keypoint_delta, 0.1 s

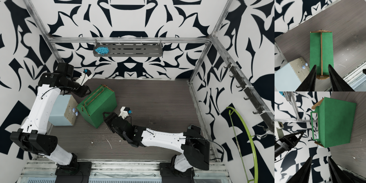R -169 659 342, -68 30 67, 23 95 -20, 40. L -291 606 478, 29 86 43, 83 -1 -56, 33. Camera 914, 1 78 62, 100 -1 0

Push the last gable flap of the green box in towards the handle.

done
